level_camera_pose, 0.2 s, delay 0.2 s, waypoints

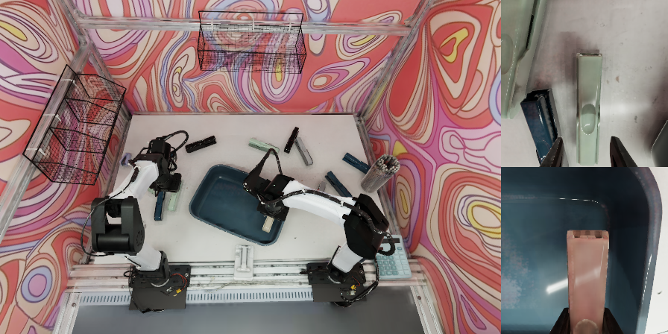R 106 896 357, 8 99 15, 92 -2 -39, 25. L -278 907 455, 1 99 16, 100 0 -8, 40. Camera 980, 2 85 52, 100 -3 0
R527724339508599515592498461025 L430727364501599516600500492040

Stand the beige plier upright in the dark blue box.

R526735340508598515592498461008 L431727364502599516600500492040
